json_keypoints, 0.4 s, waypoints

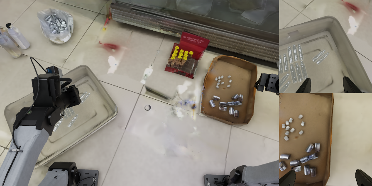R 357 -461 167, 38 -9 -92, -24 -97 -1, 89. L 294 322 184, 67 6 -74, 27 -95 17, 48. Camera -2 52 800, 45 1 -90, 4 -100 1
{"right": {"points": [311.6, -450.5, 277.3, 370.6, -407.7, 167.4, 344.0, -513.9, 166.3]}, "left": {"points": [214.4, 314.7, 272.9, 303.7, 289.7, 189.5, 285.0, 354.3, 178.0]}}

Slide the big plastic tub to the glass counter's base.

{"right": {"points": [310.4, -443.5, 294.0, 376.4, -395.8, 189.6, 351.8, -504.7, 184.1]}, "left": {"points": [185.6, 353.9, 272.4, 271.8, 326.6, 187.5, 254.5, 385.1, 174.1]}}
